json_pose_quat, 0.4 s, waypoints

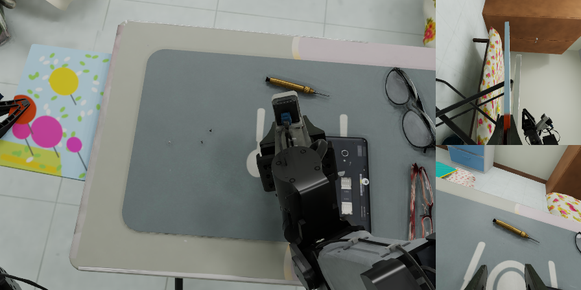R 353 -42 58, 87 24 -42, 35 -91 21, 41. L 316 382 -23, 78 -62 -6, 9 2 100, 5. Camera -1 -23 860, 35 9 -93, 25 -97 0
{"right": {"position": [0.353, -0.042, 0.058], "rotation": [0.010, -0.817, -0.208, -0.538], "gripper": 0.041}, "left": {"position": [0.316, 0.382, -0.023], "rotation": [0.628, 0.645, 0.339, 0.274], "gripper": 0.005}}

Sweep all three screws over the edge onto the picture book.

{"right": {"position": [0.348, -0.020, 0.051], "rotation": [0.033, -0.810, -0.236, -0.536], "gripper": 0.042}, "left": {"position": [0.316, 0.381, -0.018], "rotation": [0.636, 0.639, 0.335, 0.275], "gripper": 0.000}}
